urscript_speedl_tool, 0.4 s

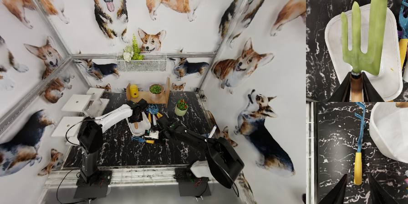R 16 720 255, -48 87 3, 7 1 100, 48. L -137 692 397, -16 96 24, 96 10 25, 22. Camera 790, 0 76 65, 100 0 0

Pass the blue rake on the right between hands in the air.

speedl(in_tool([0.002, 0.000, 0.001, 0.00, 0.00, 0.00]), a=5) # right
rq_move(119) # right
speedl(in_tool([0.001, -0.001, 0.000, 0.00, -0.01, 0.00]), a=5) # left
rq_move(255) # left
